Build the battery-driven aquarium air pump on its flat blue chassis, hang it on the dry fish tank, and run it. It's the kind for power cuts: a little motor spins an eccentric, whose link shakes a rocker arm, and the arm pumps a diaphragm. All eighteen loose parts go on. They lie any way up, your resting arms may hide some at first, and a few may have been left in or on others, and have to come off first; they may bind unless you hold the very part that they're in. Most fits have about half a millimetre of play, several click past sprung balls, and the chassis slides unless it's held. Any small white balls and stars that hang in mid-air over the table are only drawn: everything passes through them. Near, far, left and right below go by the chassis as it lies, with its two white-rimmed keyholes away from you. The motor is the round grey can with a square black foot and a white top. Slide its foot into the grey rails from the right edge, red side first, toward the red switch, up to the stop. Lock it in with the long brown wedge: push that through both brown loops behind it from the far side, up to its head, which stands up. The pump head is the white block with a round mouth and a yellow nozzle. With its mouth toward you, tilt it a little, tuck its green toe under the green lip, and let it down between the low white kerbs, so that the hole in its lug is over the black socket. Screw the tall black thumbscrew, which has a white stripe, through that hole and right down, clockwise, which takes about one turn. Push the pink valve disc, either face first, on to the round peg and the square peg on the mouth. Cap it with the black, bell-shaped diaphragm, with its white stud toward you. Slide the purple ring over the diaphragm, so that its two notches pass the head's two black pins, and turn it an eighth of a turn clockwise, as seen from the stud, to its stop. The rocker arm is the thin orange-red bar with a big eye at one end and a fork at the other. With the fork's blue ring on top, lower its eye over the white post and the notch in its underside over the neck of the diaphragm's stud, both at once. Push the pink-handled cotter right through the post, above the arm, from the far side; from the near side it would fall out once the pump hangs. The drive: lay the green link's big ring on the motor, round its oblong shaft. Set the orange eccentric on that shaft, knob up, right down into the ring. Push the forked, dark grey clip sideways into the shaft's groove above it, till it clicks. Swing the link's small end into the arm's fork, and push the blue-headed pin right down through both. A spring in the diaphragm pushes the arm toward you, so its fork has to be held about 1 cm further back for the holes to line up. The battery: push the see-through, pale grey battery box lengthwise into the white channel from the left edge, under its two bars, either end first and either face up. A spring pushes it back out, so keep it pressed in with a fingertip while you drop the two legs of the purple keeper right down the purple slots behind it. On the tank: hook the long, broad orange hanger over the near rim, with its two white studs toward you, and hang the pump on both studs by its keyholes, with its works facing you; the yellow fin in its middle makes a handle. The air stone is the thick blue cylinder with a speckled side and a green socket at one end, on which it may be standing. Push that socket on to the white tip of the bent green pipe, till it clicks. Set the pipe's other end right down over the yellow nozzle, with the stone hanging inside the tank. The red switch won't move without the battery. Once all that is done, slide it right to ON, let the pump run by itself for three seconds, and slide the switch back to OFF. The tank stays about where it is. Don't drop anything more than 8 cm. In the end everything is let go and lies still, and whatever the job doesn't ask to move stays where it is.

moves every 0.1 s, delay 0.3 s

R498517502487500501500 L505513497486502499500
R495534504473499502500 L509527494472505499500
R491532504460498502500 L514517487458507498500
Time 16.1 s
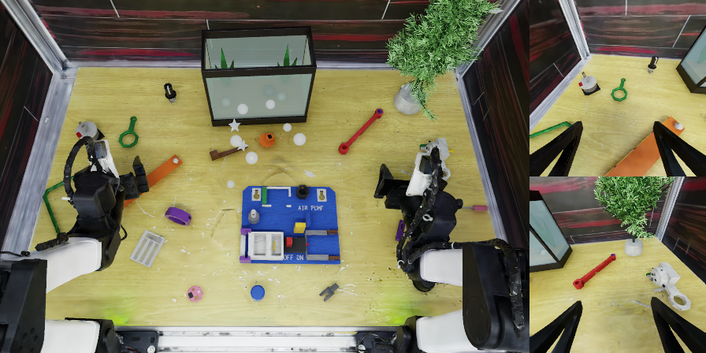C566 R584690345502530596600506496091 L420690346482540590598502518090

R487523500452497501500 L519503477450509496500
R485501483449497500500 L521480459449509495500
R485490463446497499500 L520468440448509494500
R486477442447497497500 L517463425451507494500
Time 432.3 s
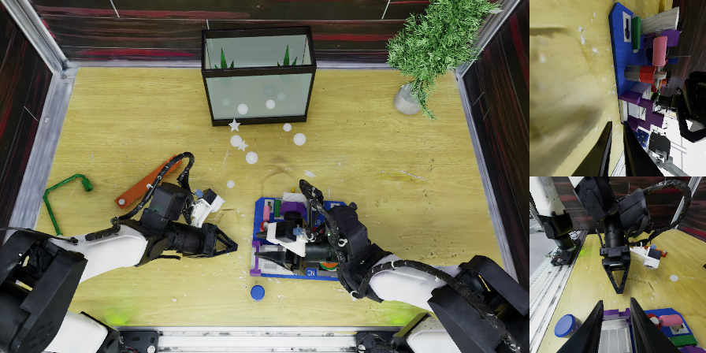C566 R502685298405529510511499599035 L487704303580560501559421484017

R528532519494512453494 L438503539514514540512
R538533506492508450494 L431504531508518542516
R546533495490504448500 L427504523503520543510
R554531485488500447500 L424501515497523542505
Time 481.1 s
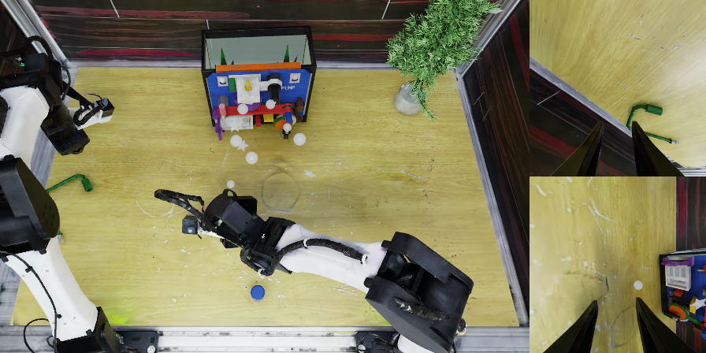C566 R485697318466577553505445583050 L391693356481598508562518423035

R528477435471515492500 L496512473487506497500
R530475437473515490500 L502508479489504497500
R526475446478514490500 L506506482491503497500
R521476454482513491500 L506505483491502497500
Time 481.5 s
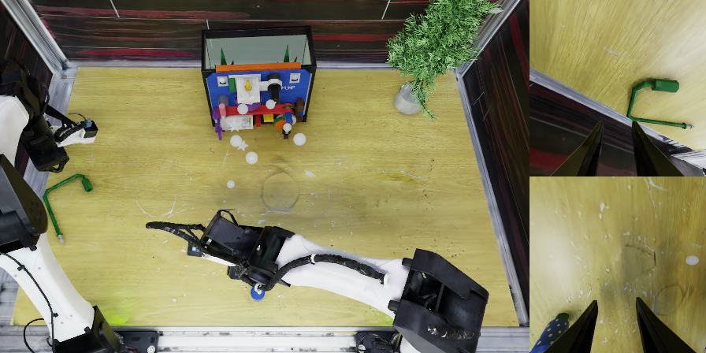C566 R493698296480594526511476597050 L381698348481598497556508418035

R511482468488509494500 L506505484492502497500
R502487480492506496500 L506505484492501497500
R495489490496504500500 L506504486493501498500
R490490496499502503500 L504504489494500498500
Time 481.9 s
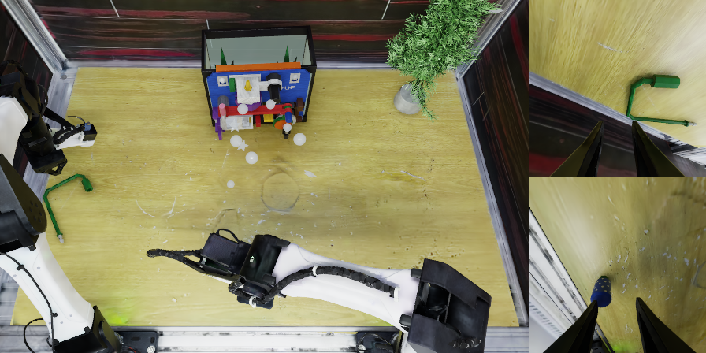C566 R503696280498600505522496598050 L380699347482598495554506416035

R489491499500500504500 L503502493496500499500
R487490500501499505500 L501501497
R486490501501499506500
R486490502502499506500 L500498502
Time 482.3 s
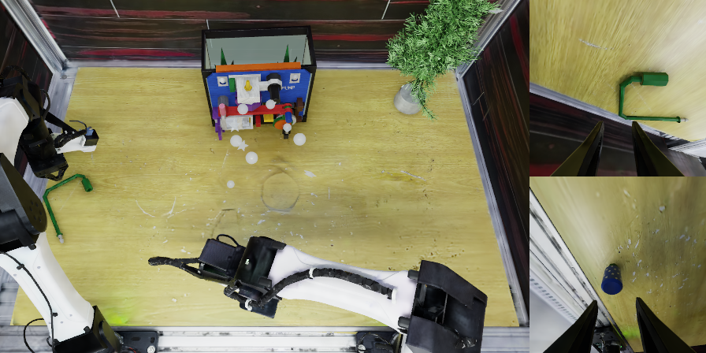C566 R506695276504600499527500596050 L381700343484598489554500416035

R488492502502499505500 L500498502
R491494501501499504500 L500498502
R494496501501499503500 L500498502
R496497502 L500498502
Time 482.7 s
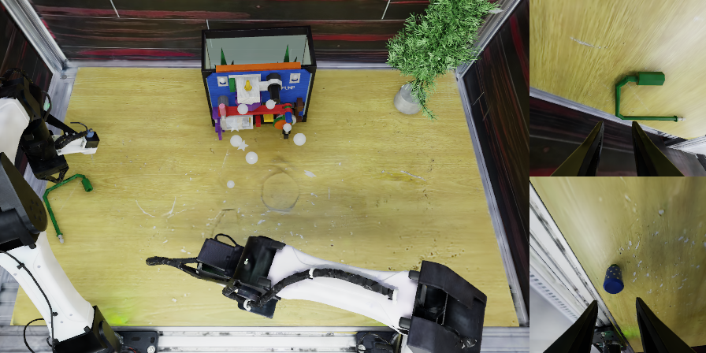C566 R504694276503600499526501596050 L382701342484598487554498416035

R497498501 L500498502
R498498501 L499498502
R499498501 L499498502
L499498502
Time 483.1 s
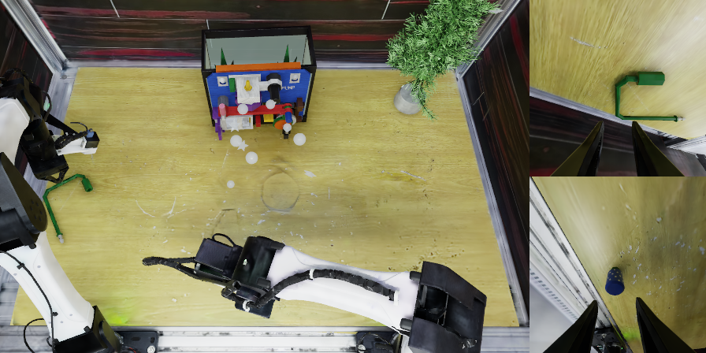C566 R503693276501600499526500597050 L382701342484598487554498416035

L500498502
L500499502
L499499501
L499499501
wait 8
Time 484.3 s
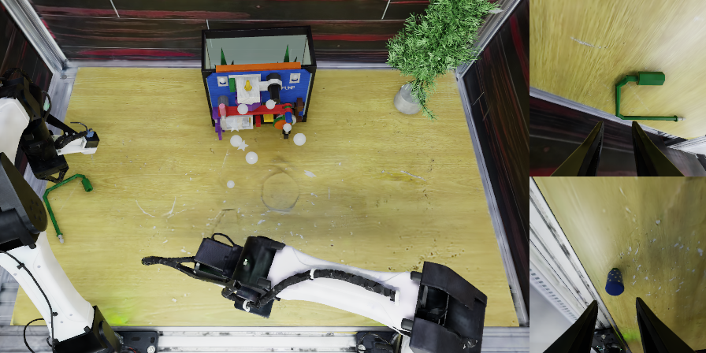C566 R502693276500600500526500597050 L382700342484598487554498416035

hold
R499510499 L498508499500501501500
R498518498 L497517497499501501500
R499519498 L497517496
R502525496 L498519494497501500500
R503527496499501496500 L498519495
R504528496499501496500 L498520493497501499500
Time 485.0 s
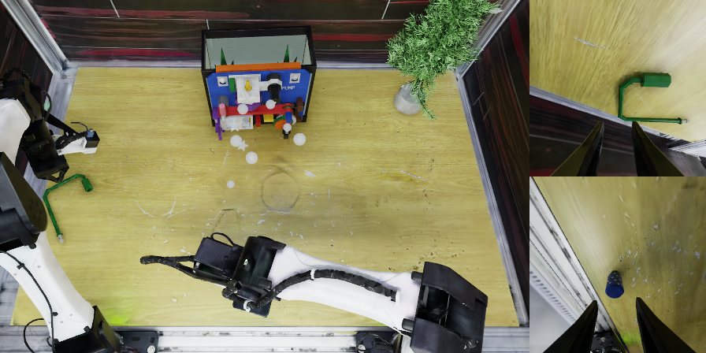C566 R501693276498600500525500597050 L381702343483598489554500416035

R505529496498501495500 L499521492496501499500
R506528496498501495500 L499520492496501499500
R506527496498501495500 L498520492496500498500
R507525496498501495500 L499518491496500498500
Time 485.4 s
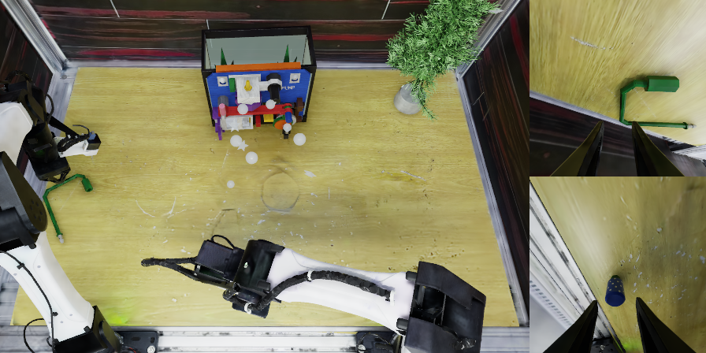C566 R500696276496600501525500597050 L381704343482598490553501415035

R507522496498501495500 L499519491496500498500
R508520495498501495500 L499520490496500498500
R508518495498501495500 L500520491496500498500
R509518495498501494500 L500518491496500498500
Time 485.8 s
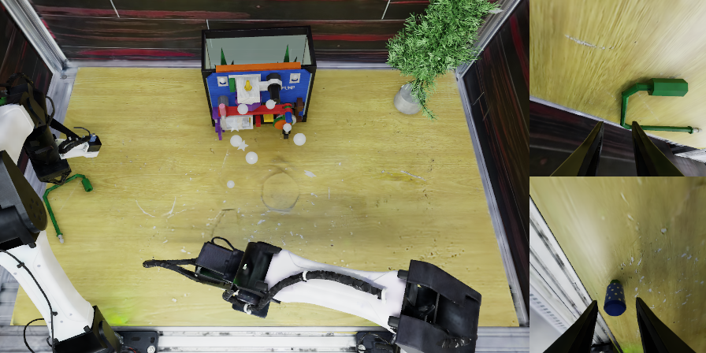C566 R500699276496600501525500597050 L380706343482598490553501415035

R509517495498501494500 L500516491496500498500
R509517495498501494500 L500514491496500498500
R508515495498501495500 L501513491496500498500
R505509497499501497500 L501513491496500498500
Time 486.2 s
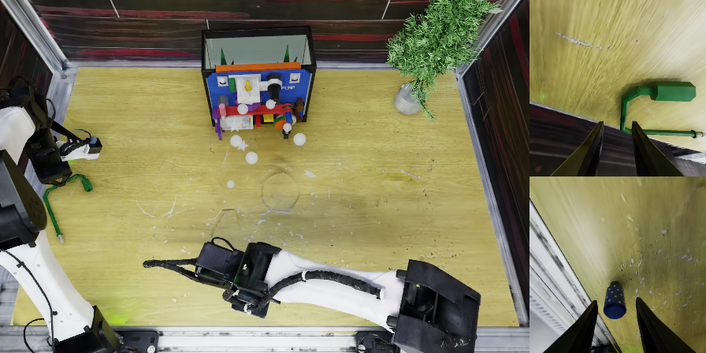C566 R500700276496600501525500597050 L380708343482598490553501415035

R501503499 L501513491496500498500
L501511492496500498500
L501507495
L501502498
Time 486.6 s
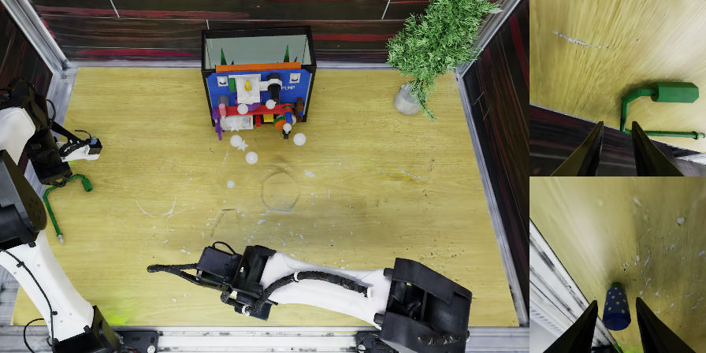C566 R502704275500600500525500597050 L380709343482598489553501415035

hold
hold
hold
R500500500500500500472 L500499499500500500466
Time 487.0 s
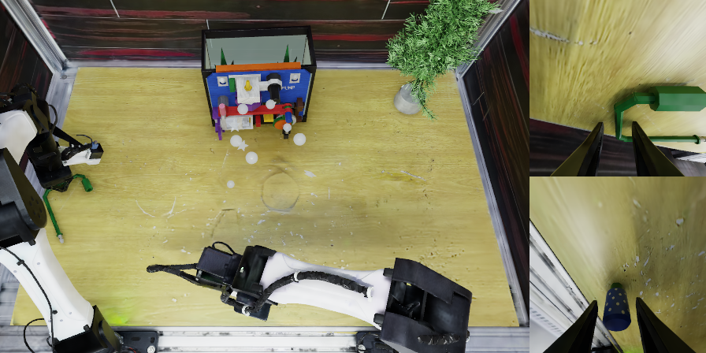C566 R502704275500600500526500597050 L380711341483598487553498415035

R500500500500500500472 L500499499500500500466
R501500500500500500486 L500499499500500500487
R500500500500500500494 L500499500500500500494
R500500500500500500494 L500499500500500500494
R500500500500500500494 L500499500500500500494
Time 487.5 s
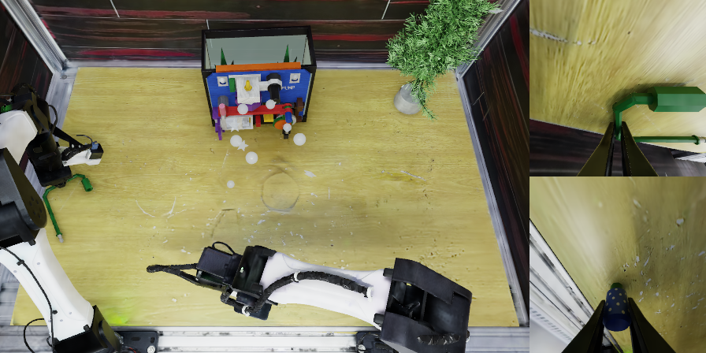C566 R502704275500600500526500597029 L380711341483598487553497415007

R500500500500500500504
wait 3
R501490500 L500489499
R502479500 L501479499
R496469505502500503500 L508471504505497498494
R488459512504501508500 L514464513511493496494
R470448528510502519500 L530461531524484489494
R457441542514503528500 L544460546534477482494
R453436553518504531500 L557460551537474474494
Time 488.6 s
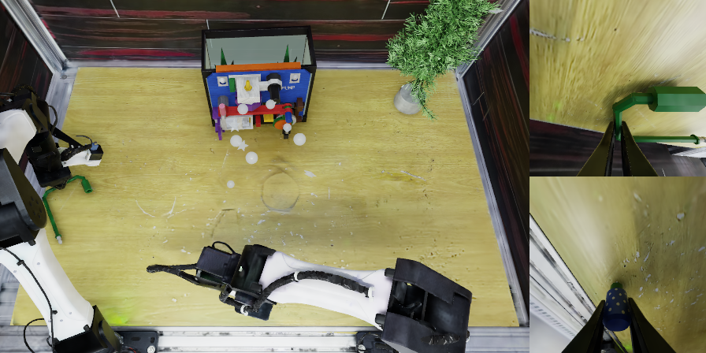C566 R502702275502600499526500597030 L380710339485598484553495415007

R452433559521504532500 L564462551537474469494
R456429559522504531500 L568459548534476464494
R459425559523504531500 L570455545532478461494
R464419559524504530500 L572446541530481457494
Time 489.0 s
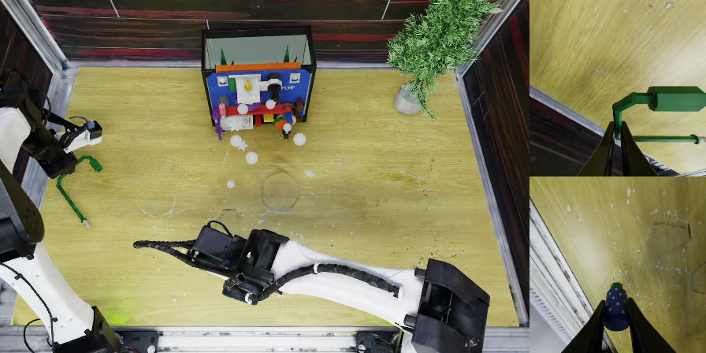C566 R492690284482598509530497595030 L391701347500600507569505428007

R468414560525505530500 L573439537528484454494
R474413557524505528500 L573433528524488452494
R479414554523506527500 L573429521521493451494
R485421547521506523500 L568431510516498453494
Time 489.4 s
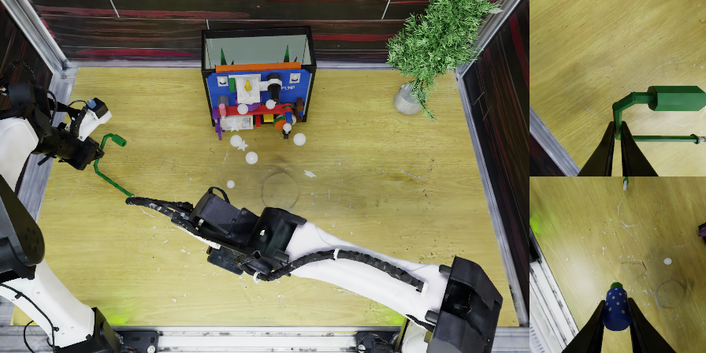C566 R483678297463590524536490593030 L408694354524592530583496444007

R488427540520505521500 L563433502513502455494
R491438534517504517500 L552441498510504462494
R493446530515504514500 L543447495509506468494
R495452524513503512500 L533458496507507476494
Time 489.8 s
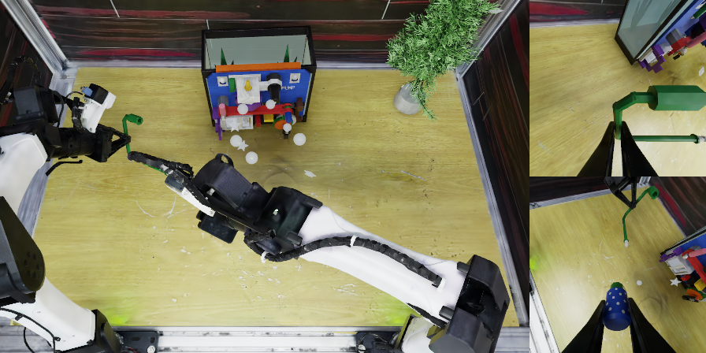C566 R477661313448575541544483588030 L429680357557566548581464453007

R496459518511502510500 L526466496506507481494
R497465514509502509500 L519473498507505487494
R497466512509501508500 L514476499507504491494
R498466512508502508500 L510477501508504495494
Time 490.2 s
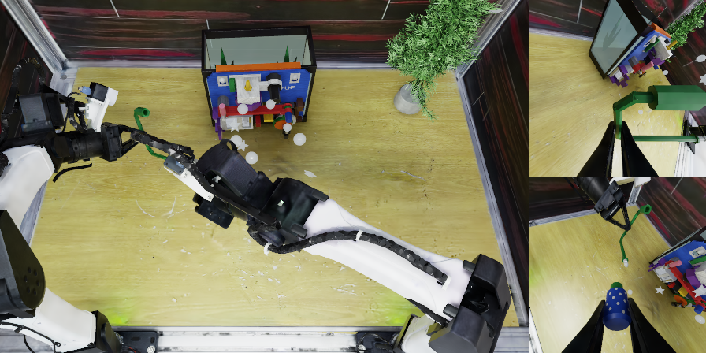C566 R476655318444569547548480586030 L440672354574548548567443453007

R498467512508502508500 L508475503510504496494
R498469511507501508500 L507476504510504497494
R499476507506501506500 L507476504510503497494
R500484502504500504500 L506479503509503498494
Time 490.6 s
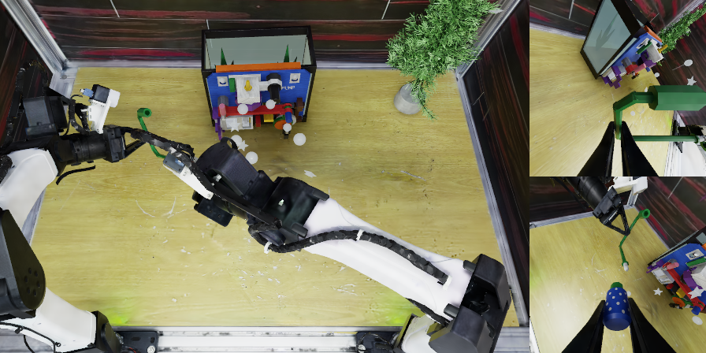C566 R475654319443567548548479585030 L442672353578543546563437454007

R500491500 L504485503507502499494
R500498499 L501493502503501500494
R500502499 L500499502
R500503498
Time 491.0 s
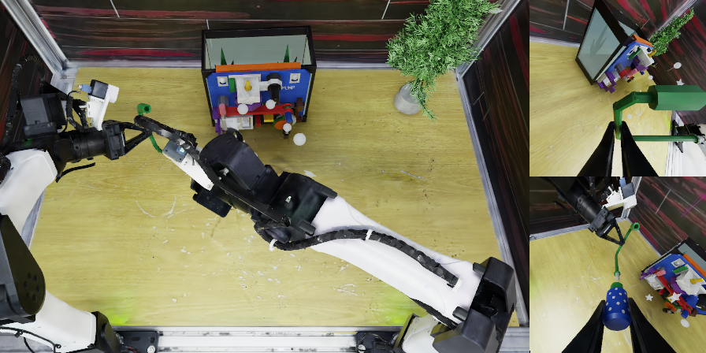C566 R475647322440560553551477583030 L444667353580538547560439448007

R500503498
R500503499
R500503499
R500503499 L499502500
R500503499 L499503500
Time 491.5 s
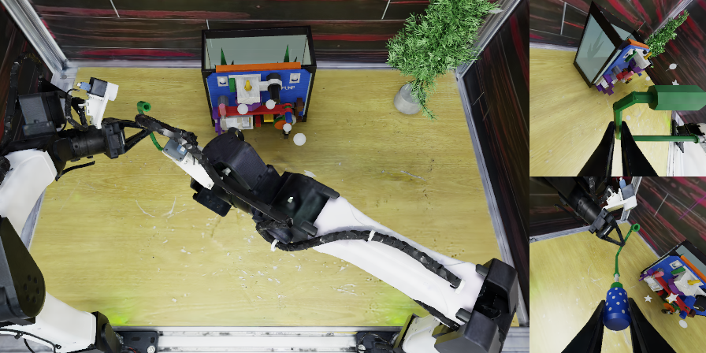C566 R475646322440559553551477583030 L444666354580537547559440446007

R501503500 L499504500
R501503500 L499503500
R500503499 L499503500
R500503499 L499503500
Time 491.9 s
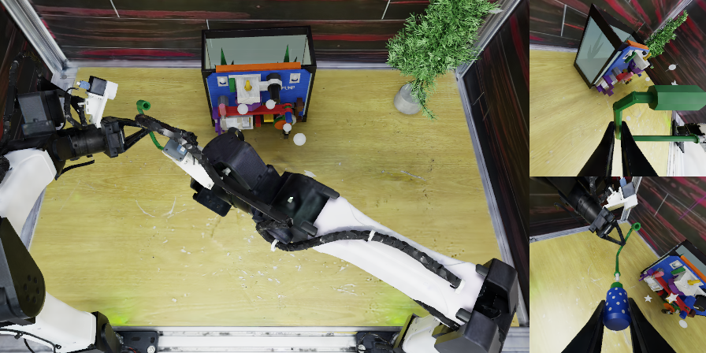C566 R475646322440559553551477583030 L444665354580537547559440446007

R500503499 L499503500
R501503500 L499503501
R500503499 L499503501
R500503500 L499502501
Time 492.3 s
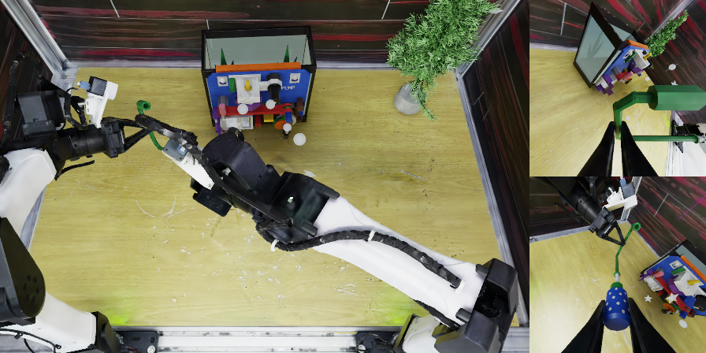C566 R475646322440559553551477583030 L444665354580537547559440447007

R500503499 L499502501
R499503501 L499502501
R497503502 L499502500
R496502504
R494502504
R494502504
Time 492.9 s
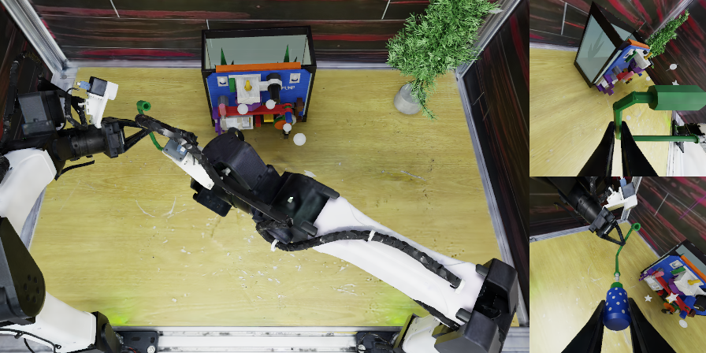C566 R475646322440560553551477583030 L444666354580538547560440447007

R494503504
R495505503
R495505503
R495504503
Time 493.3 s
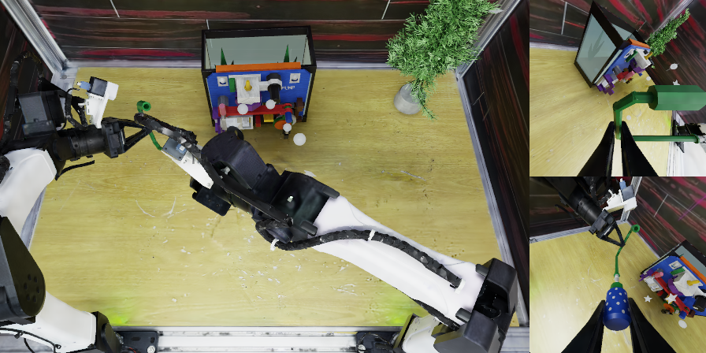C566 R475646322440559553551477583030 L444666354580538547560440447007

R495504503
R496504502
R498503501
hold
hold
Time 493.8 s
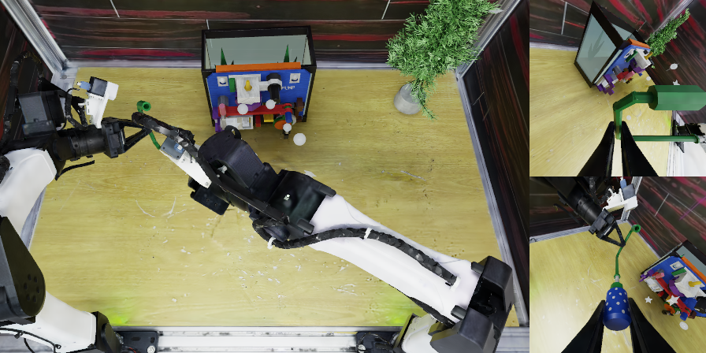C566 R474646323440560553551477583030 L444666354580538547560440447007

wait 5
R500499501499500500500
R500499502498499501500
hold
R501502500
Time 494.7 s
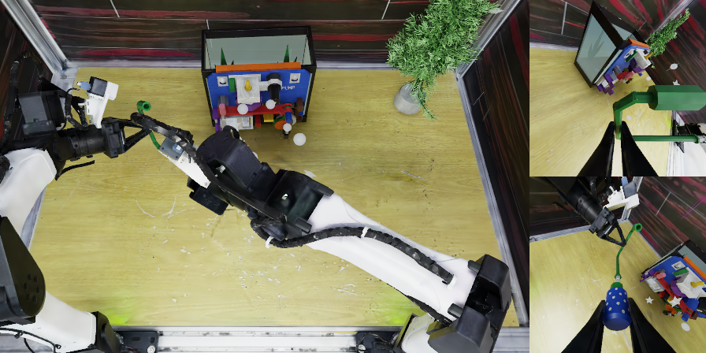C566 R474647323440560553550477583030 L444666354580538547560440447007

R501503499498499500500
R500503499498498500500
R501503500
R501502500498499501500
